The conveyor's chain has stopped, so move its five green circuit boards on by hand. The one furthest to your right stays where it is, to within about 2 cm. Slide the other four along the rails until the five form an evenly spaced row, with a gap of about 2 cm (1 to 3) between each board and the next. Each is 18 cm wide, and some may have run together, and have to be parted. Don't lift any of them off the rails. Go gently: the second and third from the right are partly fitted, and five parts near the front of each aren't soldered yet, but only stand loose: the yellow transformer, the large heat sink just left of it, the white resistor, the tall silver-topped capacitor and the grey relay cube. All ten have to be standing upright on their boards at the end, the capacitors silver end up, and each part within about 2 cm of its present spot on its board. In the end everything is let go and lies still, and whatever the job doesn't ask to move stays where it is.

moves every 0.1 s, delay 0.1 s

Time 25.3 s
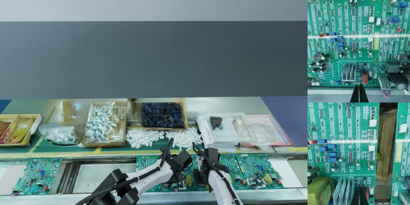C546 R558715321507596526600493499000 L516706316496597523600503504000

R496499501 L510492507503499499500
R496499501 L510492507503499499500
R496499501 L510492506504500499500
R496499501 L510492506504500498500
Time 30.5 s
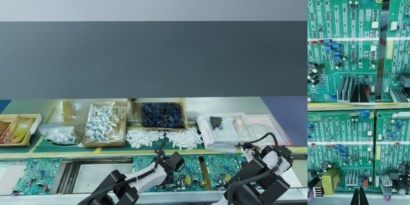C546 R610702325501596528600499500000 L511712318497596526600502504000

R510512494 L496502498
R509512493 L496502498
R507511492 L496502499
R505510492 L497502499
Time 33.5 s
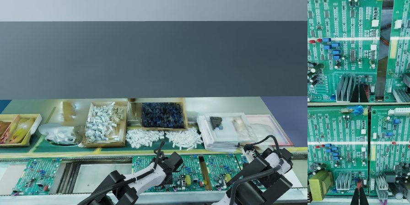C546 R613706324502596528600498500000 L510713317497597526600502504000

R502520495 L509486500
R501519495 L510471501
R499516495 L512457506502500497500
R499511496 L514456508504500496500
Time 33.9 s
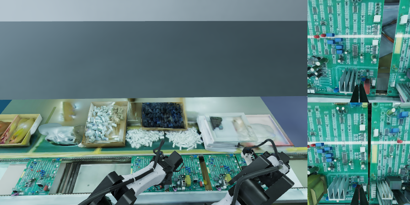C546 R613712323502596527600498500000 L508710316494597522600505504000

R497507497 L501462509504500495500
R496504498 L485470506503500497500
R495503498 L478474505503501498500
R495500499 L474481505502502498500
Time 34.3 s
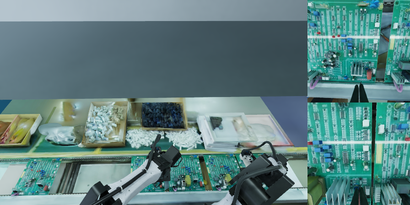C546 R612715322501596527600498500000 L505699317495597525600503506000

R495498500 L469489504501503499500
R494497499 L463495501500504500500
R494497499 L472500497498505501500
R494496499 L473501496498506501500
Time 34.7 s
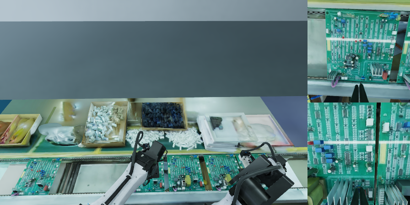C546 R611716322501596527600499500000 L492695318495596527600502509000

R494494500 L470501497498506500500
R493494500 L463500497498506500500
R493494501 L474500497498507500500
R493494502 L475501497498508500500
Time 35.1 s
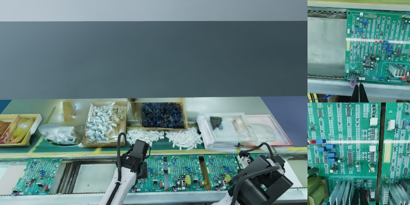C546 R610716322501596527600499500000 L480695318494596527599503511000

R492494502 L471501497498508500500
R491494502 L465500497498507500500
R492494502 L476500498498508499500
R492494502 L477500498498509499500
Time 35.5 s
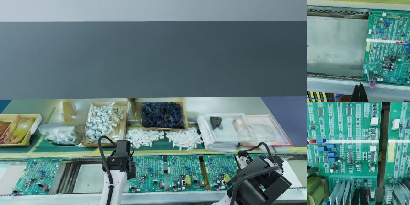C546 R608716321502597526600498500000 L468695317492596526599505512000

R492494502 L473500499499509498500
R492494502 L466500500499508499500
R493495502 L477499503499509499500
R494495502 L476496507501509499500
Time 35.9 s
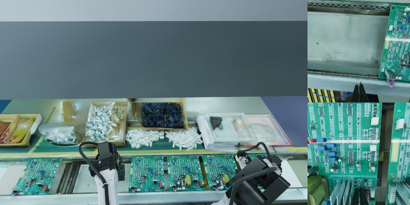C546 R607716321502597526600498500000 L456696314493597523599505511000

R495495503 L470493510503508499500
R495495502 L461490512504507499500
R495495502 L471489513504507500500
R496495502 L470490513504508500500
